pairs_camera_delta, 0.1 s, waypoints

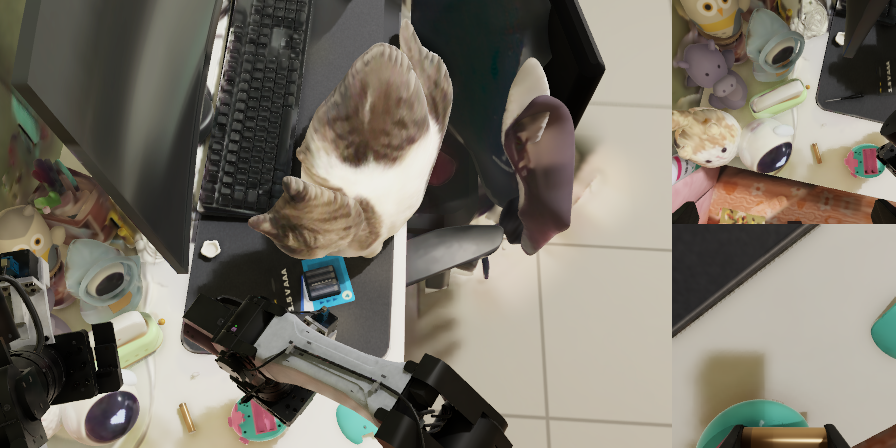R -70 240 1063, 8 50 86, 78 50 -36, 44. L -286 136 817, -7 -4 100, 99 -16 6, 95. Camera 1101, 0 -44 -90

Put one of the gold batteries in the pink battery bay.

R: position x=-19 y=-12 z=-14 rotation rx=+2.9 ry=-3.9 rz=+1.0 grip=-4
